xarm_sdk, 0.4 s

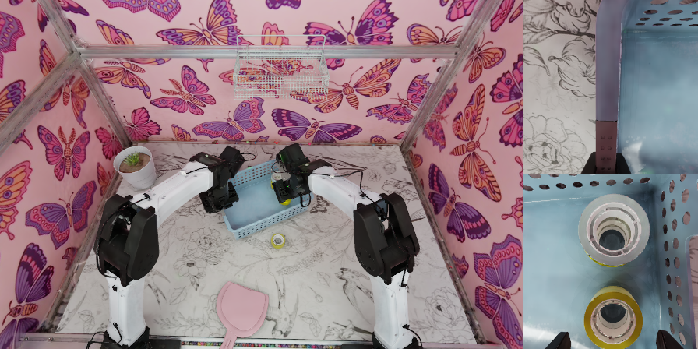R 464 -78 65, 39 17 -90, 39 -92 -1, 61. L 391 135 80, 18 9 -98, 45 -89 0, 12. Camera -52 -13 815, 62 2 -79, 2 -100 -1
right.set_servo_cartesian([464.0, -78.2, 65.2, -179.6, -25.4, 23.0])
right.set_gripper_position(564)
left.set_servo_cartesian([391.1, 135.4, 80.0, -179.8, -11.4, 26.8])
left.set_gripper_position(112)

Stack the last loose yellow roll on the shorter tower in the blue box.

right.set_servo_cartesian([400.3, -70.8, 124.4, -179.5, -27.4, 23.0])
right.set_gripper_position(570)
left.set_servo_cartesian([391.0, 135.5, 79.7, -179.8, -11.4, 26.8])
left.set_gripper_position(0)
